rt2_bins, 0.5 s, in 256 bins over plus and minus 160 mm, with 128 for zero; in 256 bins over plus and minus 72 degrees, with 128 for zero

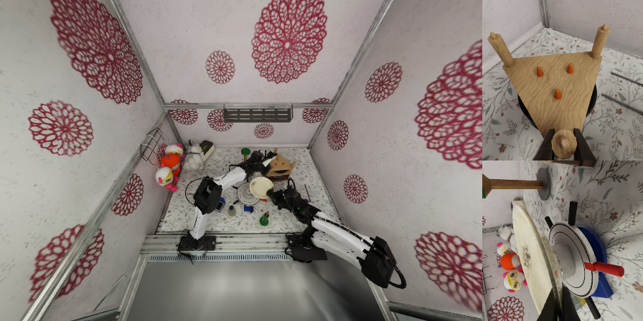R 229 -114 141, 65 54 -53, -41 -35 -85, 4. L 406 -135 188, 43 -75 -50, -87 -49 0, 18. Camera -129 58 897, 64 0 -77, -1 -100 -1

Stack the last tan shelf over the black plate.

0 128 128 128 128 128 128 255 127 127 129 128 128 128 144
